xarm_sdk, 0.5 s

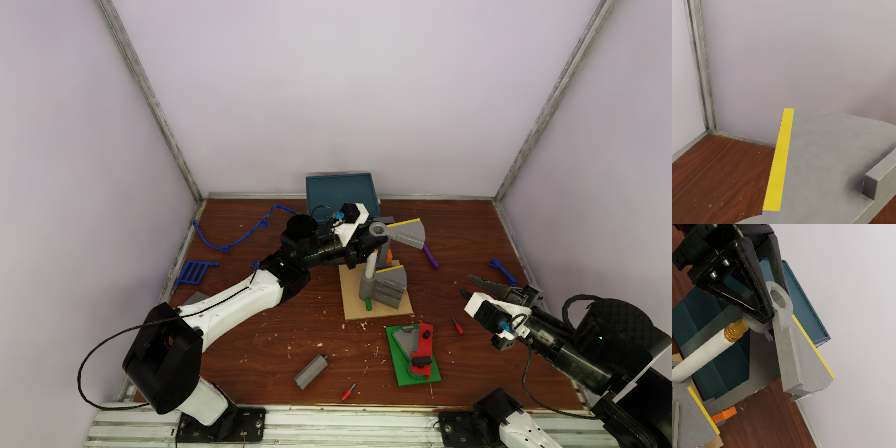R 154 -190 397, 76 61 -24, 56 -42 71, 21. L 333 -51 319, 38 -92 0, -92 -38 -1, 42. Camera -110 35 874, 64 1 -77, 2 -100 0
right.set_servo_cartesian([154.4, -189.9, 397.0, 108.7, -41.5, 116.3])
right.set_gripper_position(180)
left.set_servo_cartesian([332.7, -50.7, 318.7, -110.4, -89.3, -137.2])
left.set_gripper_position(359)

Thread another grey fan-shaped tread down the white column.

right.set_servo_cartesian([153.5, -211.8, 393.1, 120.1, -49.7, 95.5])
right.set_gripper_position(173)
left.set_servo_cartesian([335.8, -46.2, 312.3, -91.2, -89.4, -156.1])
left.set_gripper_position(0)
